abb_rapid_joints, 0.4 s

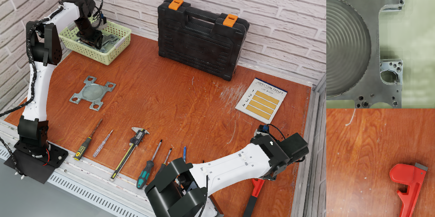R joints -44 60 47 -60 -19 -47, 197 -397 121, 41 8 -91, 18 -98 0, 55. L joints 11 139 130 -67 5 17, 522 399 64, 23 -2 -97, -10 -100 0, 41. Camera -236 -295 882, 55 25 -80, 42 -91 0
T_ROB_R: MoveAbsJ [-44.0,60.0,46.9,-59.7,-18.9,-46.8], vmax, fine, tool0;
T_ROB_R: g_MoveTo 55.2;
T_ROB_L: MoveAbsJ [11.4,139.3,129.9,-66.7,4.6,16.6], vmax, fine, tool0;
T_ROB_L: g_MoveTo 41.5;

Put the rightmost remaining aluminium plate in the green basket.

T_ROB_R: g_MoveTo 55.8;
T_ROB_L: MoveAbsJ [11.4,139.3,130.0,-66.4,4.6,16.6], vmax, fine, tool0;
T_ROB_L: g_MoveTo 64.6;
